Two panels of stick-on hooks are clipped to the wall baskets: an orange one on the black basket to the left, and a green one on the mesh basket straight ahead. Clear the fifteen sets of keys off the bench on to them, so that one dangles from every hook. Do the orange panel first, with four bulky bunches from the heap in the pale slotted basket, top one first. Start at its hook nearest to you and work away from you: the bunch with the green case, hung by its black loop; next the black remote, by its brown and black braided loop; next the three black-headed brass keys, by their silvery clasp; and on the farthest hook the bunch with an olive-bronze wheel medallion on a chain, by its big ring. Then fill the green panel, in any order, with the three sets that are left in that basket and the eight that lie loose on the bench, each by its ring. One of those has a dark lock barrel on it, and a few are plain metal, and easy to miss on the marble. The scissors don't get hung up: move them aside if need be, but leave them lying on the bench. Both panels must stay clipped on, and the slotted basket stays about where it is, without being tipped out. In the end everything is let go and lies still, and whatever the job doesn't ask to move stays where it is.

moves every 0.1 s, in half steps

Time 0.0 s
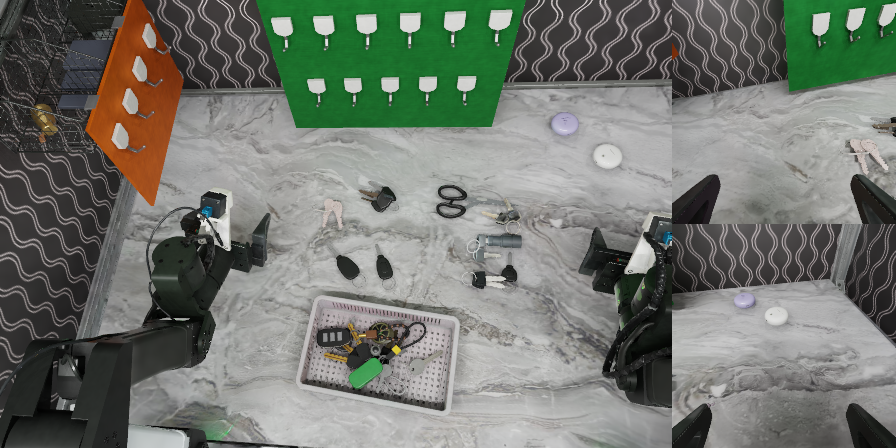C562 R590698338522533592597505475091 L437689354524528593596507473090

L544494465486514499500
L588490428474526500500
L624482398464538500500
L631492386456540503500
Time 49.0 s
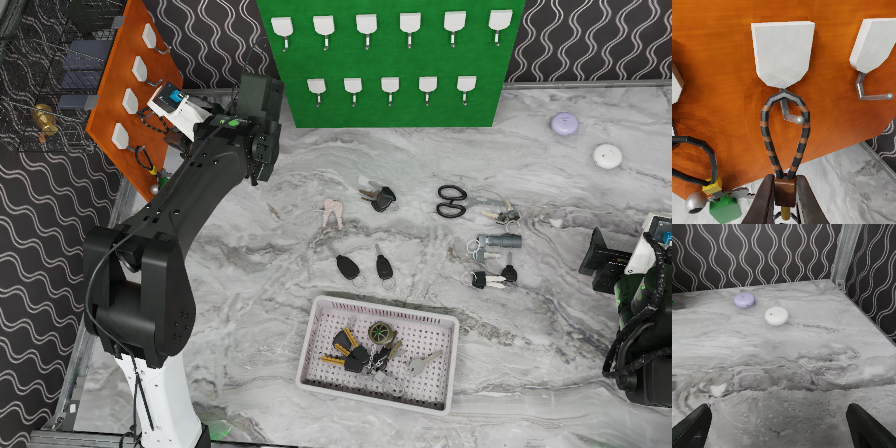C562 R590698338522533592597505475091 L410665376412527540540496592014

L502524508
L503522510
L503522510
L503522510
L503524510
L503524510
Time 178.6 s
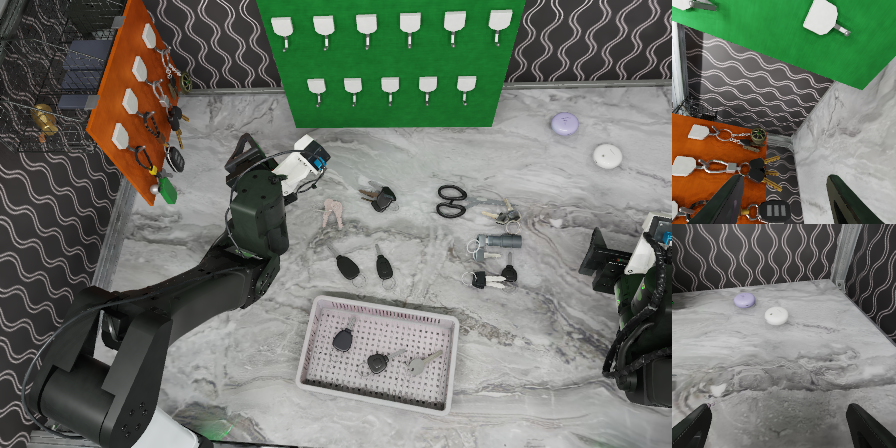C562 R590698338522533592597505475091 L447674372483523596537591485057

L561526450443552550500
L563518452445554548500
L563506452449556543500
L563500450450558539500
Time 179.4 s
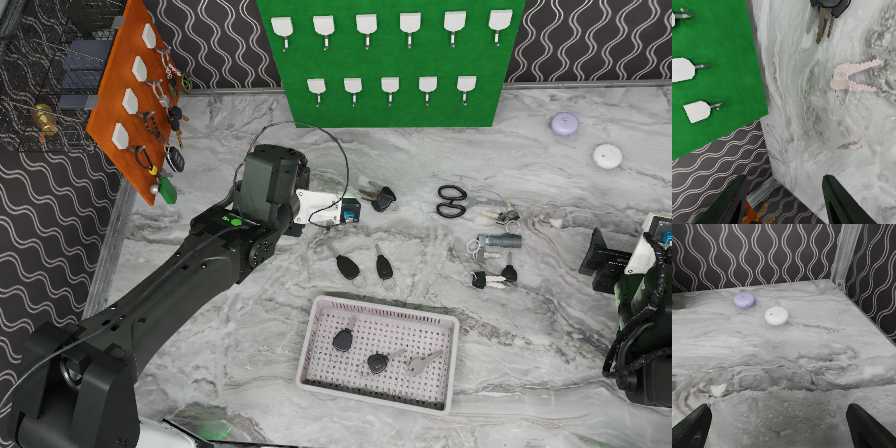C562 R590698338522533592597505475091 L464682359511570570479571433050

L562530434446566527494
L562540430441568526495
L561540424441570520500
L561536420441570516500
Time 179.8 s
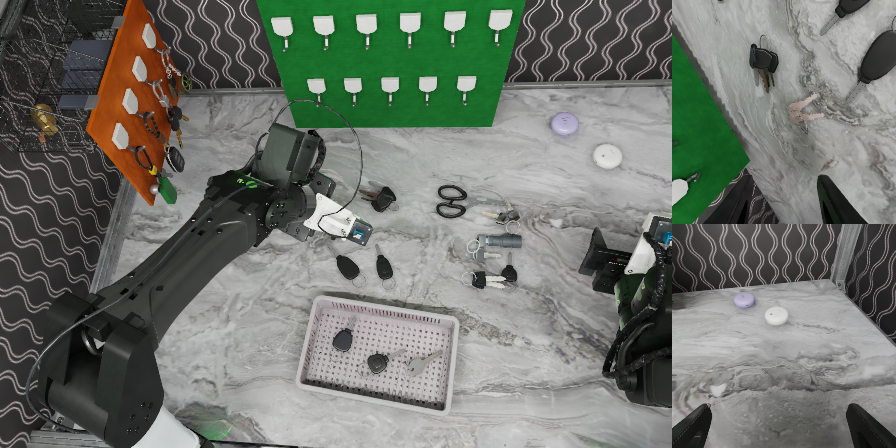C562 R590698338522533592597505475091 L472688353521588543451547427044

L559534418440568510500
L557534416440566506500
L545540423446556503500
L534542428452544505500
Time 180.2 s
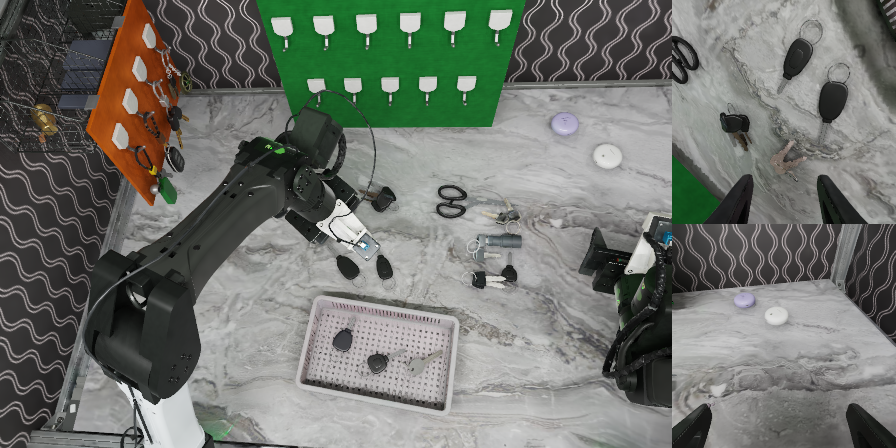C562 R590698338522533592597505475091 L480696345525596512430526433044

L518546439462530504500
L511546453470520506500
L506546464474512506500
L504548470478510507500
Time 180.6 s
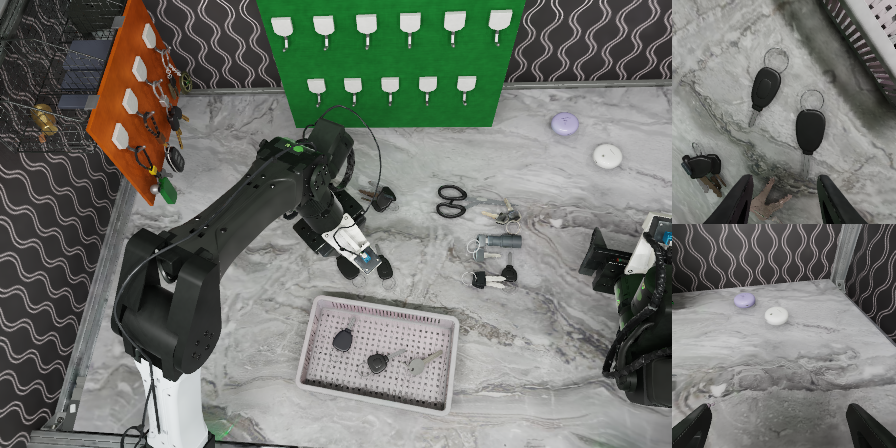C562 R590698338522533592597505475091 L480705341522597496425515436044

L504548474478508507500
L504548476480506507500
L505528480484506505500
L507508482490506503500
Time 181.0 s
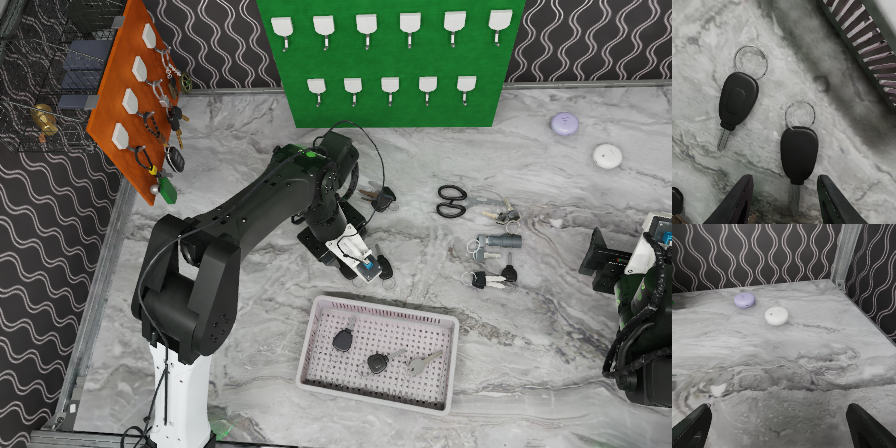C562 R590698338522533592597505475091 L480714339518598488424506435044

L509492485494506500500
L509486485496506500500
L509486483494506500500
L507488484494506500500
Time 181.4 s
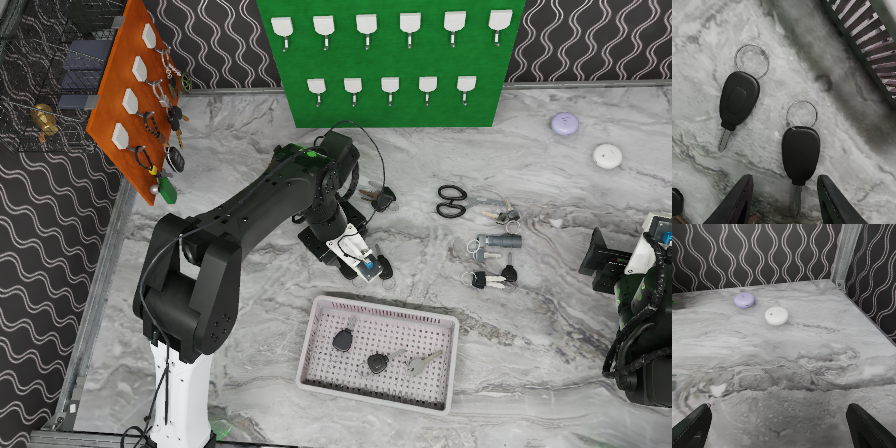C562 R590698338522533592597505475091 L480714340519598488424507436044

L507488484494506500500
L507490482494506500500
L507490482494506500500
L507490482494506500500
L507490482494506500500
L507490482494504500500
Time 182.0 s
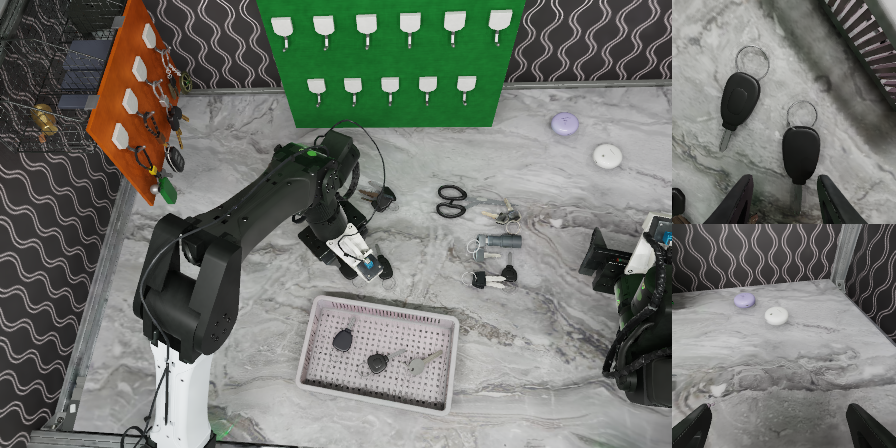C562 R590698338522533592597505475091 L480713339518598488423506436044

L507492484494504500500
L505494488
L501494492
L502496494
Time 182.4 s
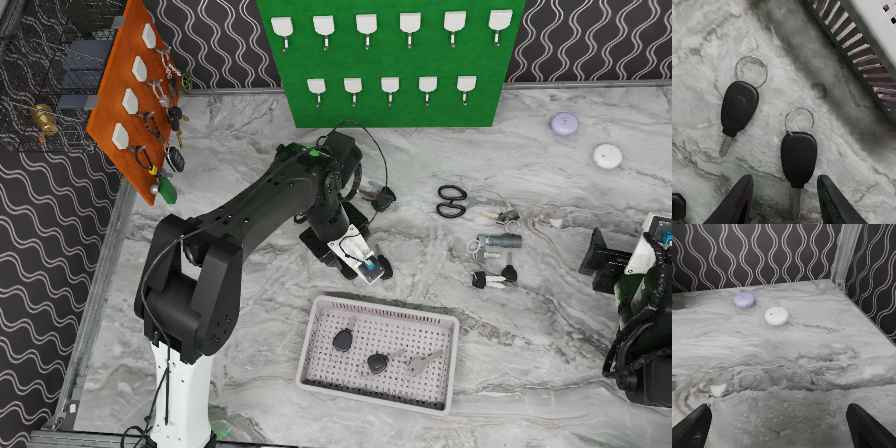C562 R590698338522533592597505475091 L480713338518597486423506437044

L502496494
L502496494
L502496494
L502496494
L502496494
L502496494
L502496494
L502498494
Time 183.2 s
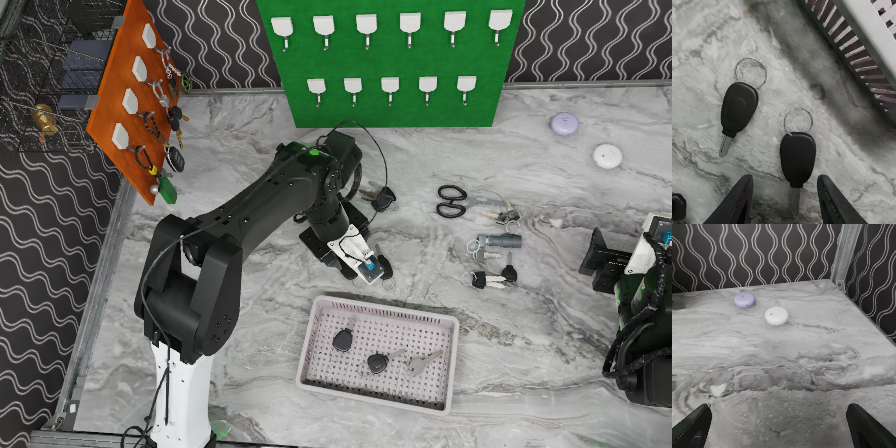C562 R590698338522533592597505475091 L480713338518597486423505437044

L502498496
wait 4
L500506498
L498512496498502502500
L496518494496504502500
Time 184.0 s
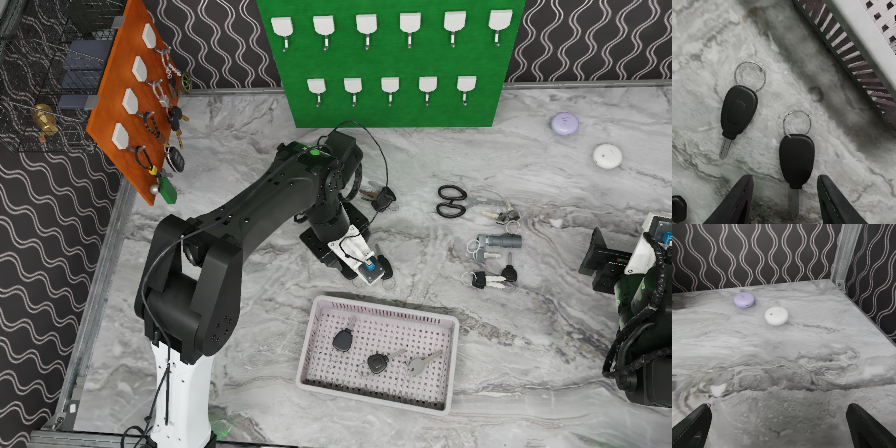C562 R590698338522533592597505475091 L481713337518597485422505437044

L496522492494504502500
L494522492494504504500
L494520492494502504500
L494520492494502504500
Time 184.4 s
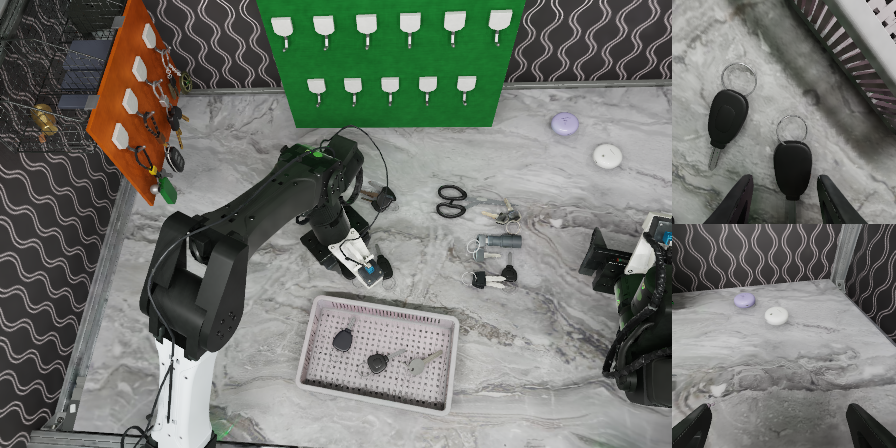C562 R590698338522533592597505475091 L480715337517597482421502439044

L494520492494502504500
L494522492494502504500
L494522492494500504500
L496520494494500504500
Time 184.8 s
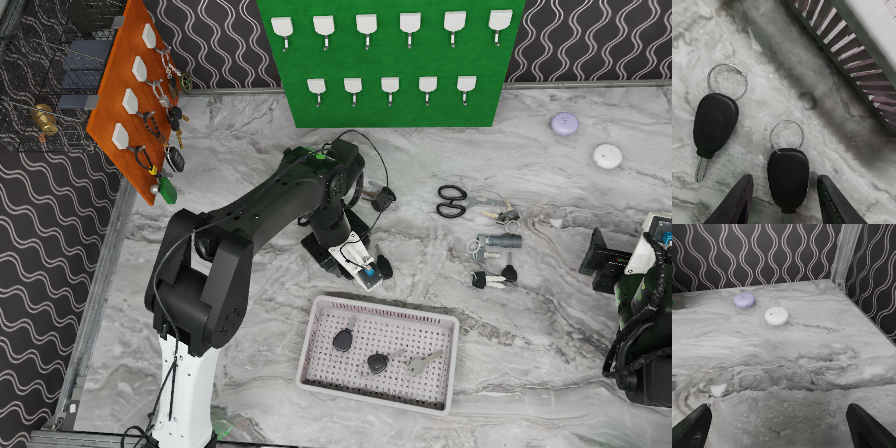C562 R590698338522533592597505475091 L480718336515597480421500439044

L496520494494500504500
L494522494494500504500
L494518492494500504500
L500500500500500500500
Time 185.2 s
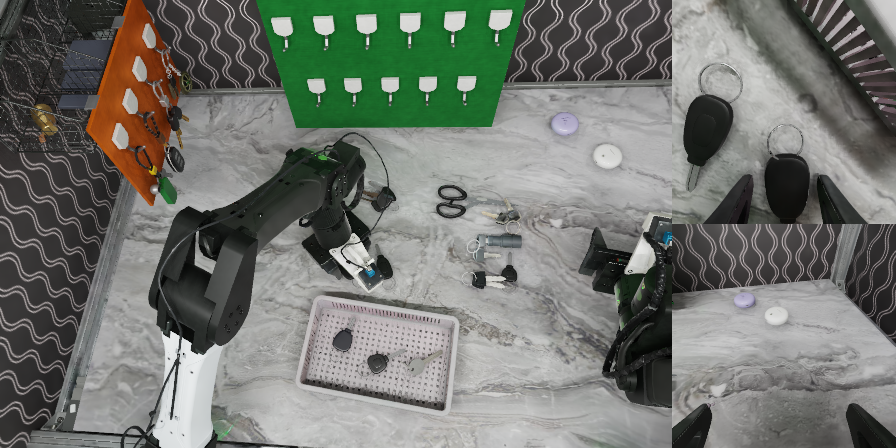C562 R590698338522533592597505475091 L480719336515597479421499439044

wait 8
L500504500500500500495
L498506498498500500495
L498506498498500500494
L498506498498500500494
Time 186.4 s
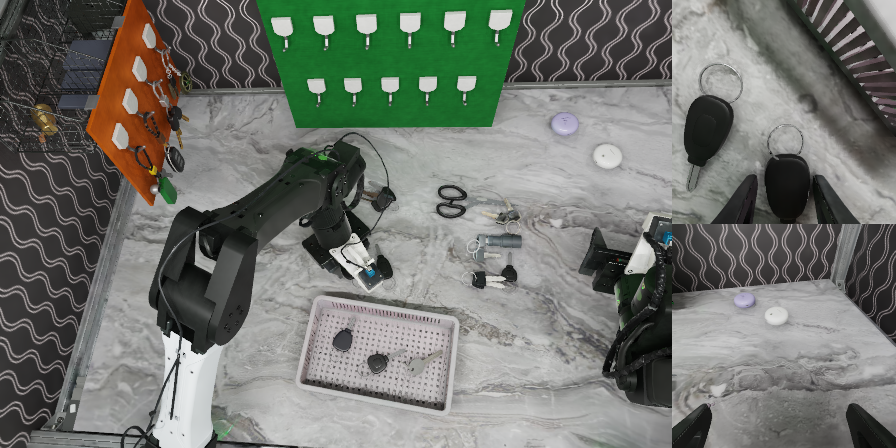C562 R590698338522533592597505475091 L480719336515597479421499439037

L498506498498500502494
L498506498498500502494
L498506498498500502494
L498506498500500502494
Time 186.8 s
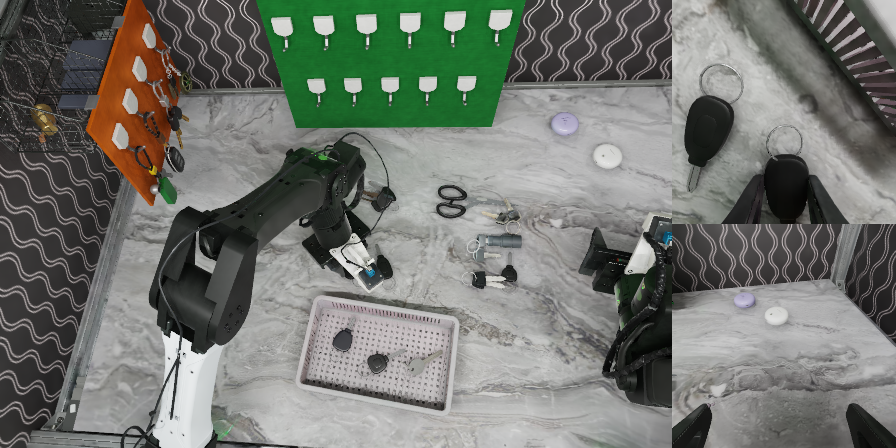C562 R590698338522533592597505475091 L480719336515597478421499439029

L498506498500500502494
L498504498500500502495
L498504498498500502495
L498506498498500502507
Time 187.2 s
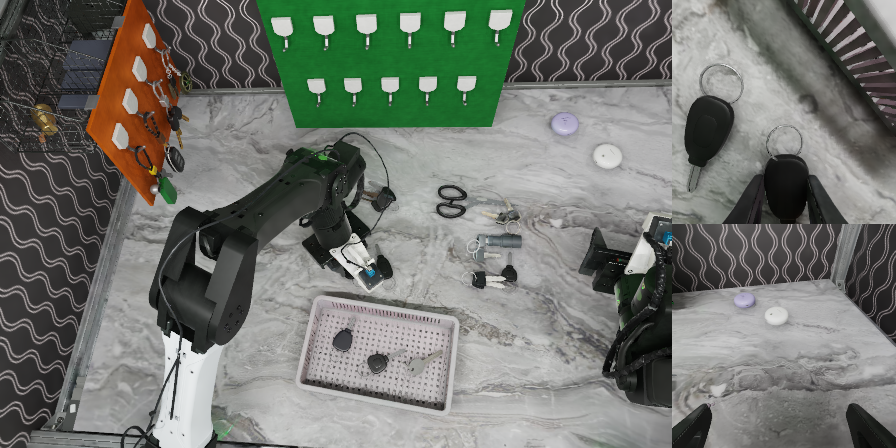C562 R590698338522533592597505475091 L480719336515597478421499439029

L498506498
L498504498
L502472506508500496500
L507440514517500491500
L509406519525500486500
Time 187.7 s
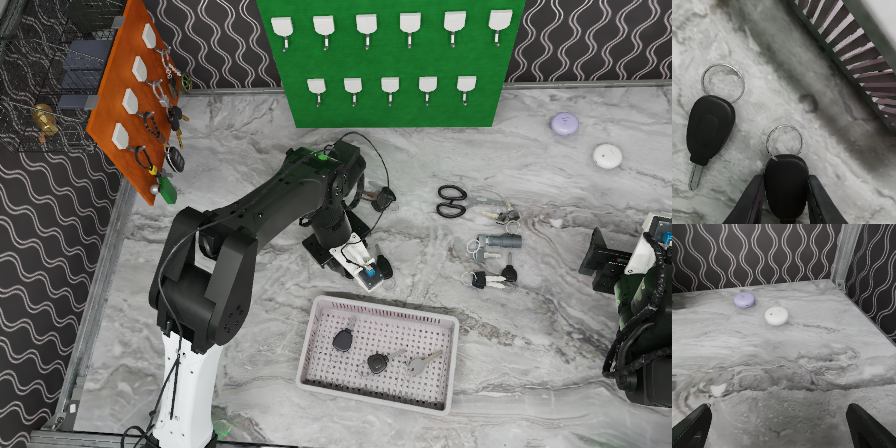C562 R590698338522533592597505475091 L480718336516597480421500439029

L513378523533500482500
L510370525535492482500
L503382524533484484500
L494410528529460486500
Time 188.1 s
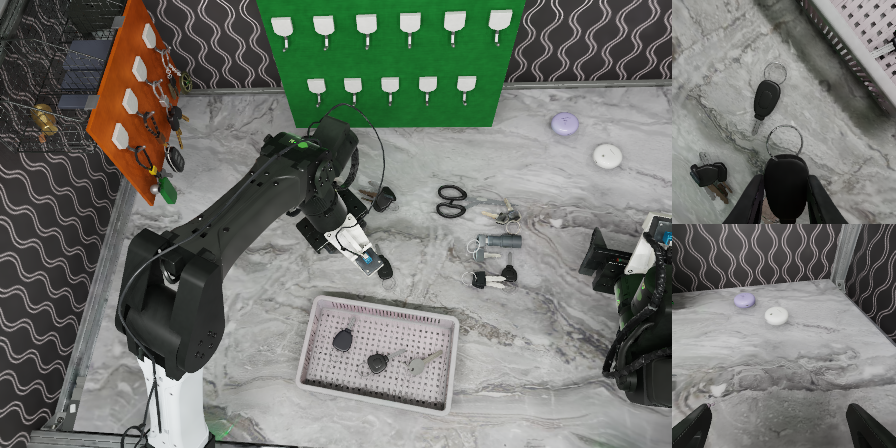C562 R590698338522533592597505475091 L482701339524597495423516438029

L486432537525438486500
L481444545525422482500
L480444557527414480500
L476440568531410476500
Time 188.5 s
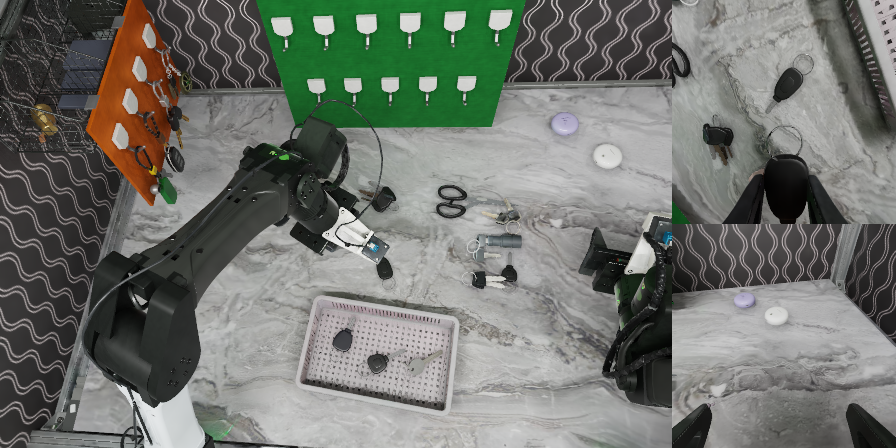C562 R590698338522533592597505475091 L481696341528596507442523422029

L477436576532408472500
L477434576532410466500
L477434578532410462500
L477432578531410458500
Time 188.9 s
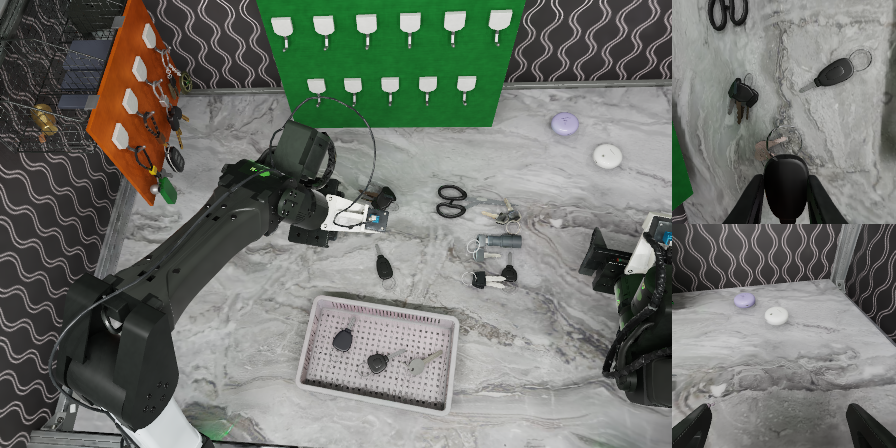C562 R590698338522533592597505475091 L478692347531591526480533408029

L477430580533412454500
L479428579535414450500
L477424580537414446500
L477420582536416440500
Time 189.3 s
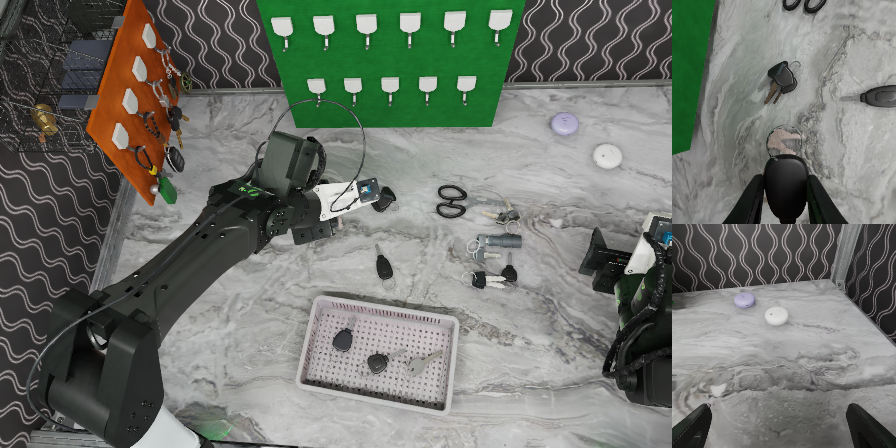C562 R590698338522533592597505475091 L476690353532584544521539410029

L477416584538418436500
L475412584540420431500
L475410582540424429500
L475406580541426425500
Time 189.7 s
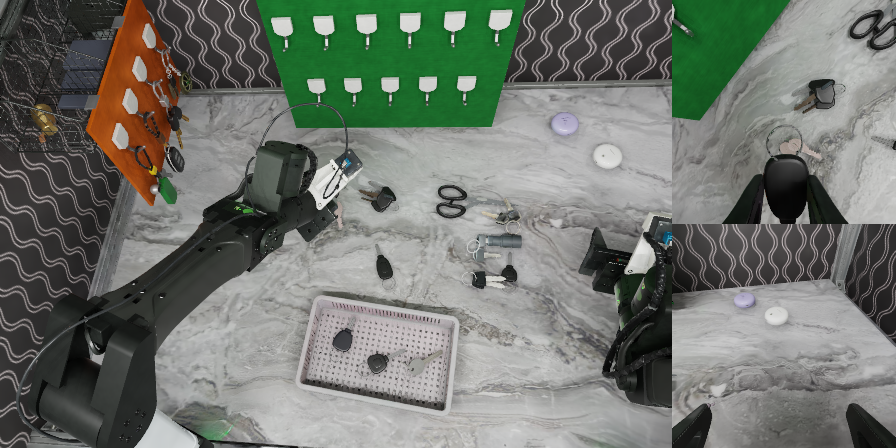C562 R590698338522533592597505475091 L474689359532573560559534427029

L475402580543428423500
L473400576543432419500
L471398576545434417500
L469400574545438415500
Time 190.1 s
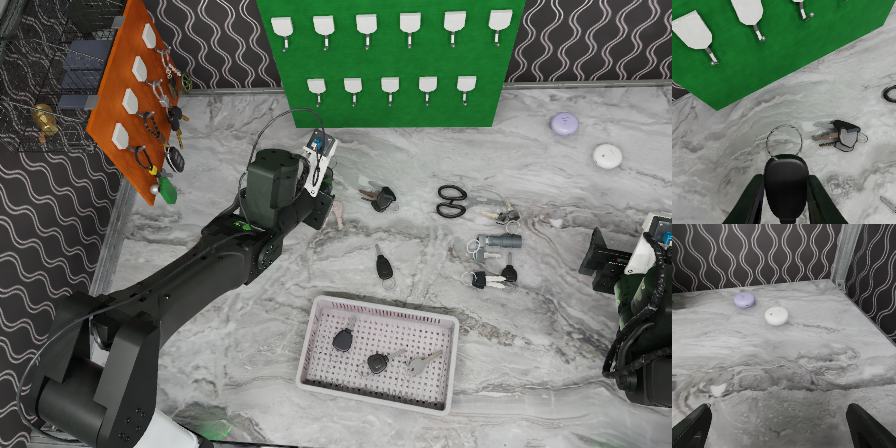C562 R590698338522533592597505475091 L471685367531556577588514454029

L469406574543440415500
L473424580540450427500
L473438586534458440500
L478450596531468456500
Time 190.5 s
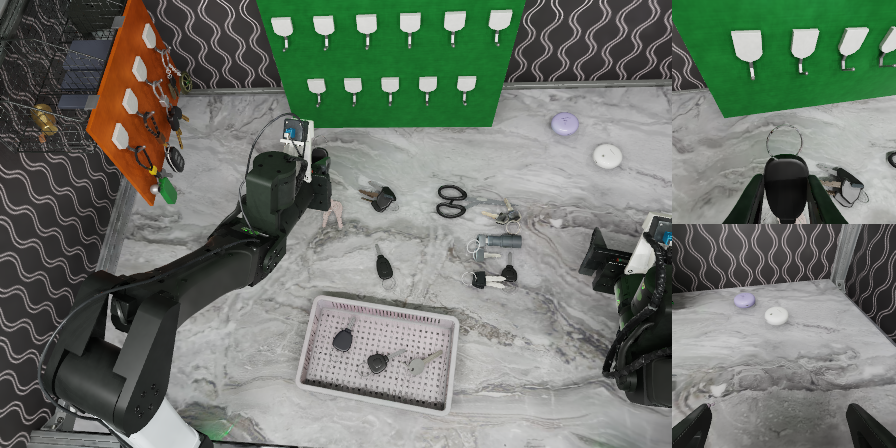C562 R590698338522533592597505475091 L470685374528543586596492472029

L483446605530476468500
L486434597533482478500
L487432581531486482500
L488438561529488486500
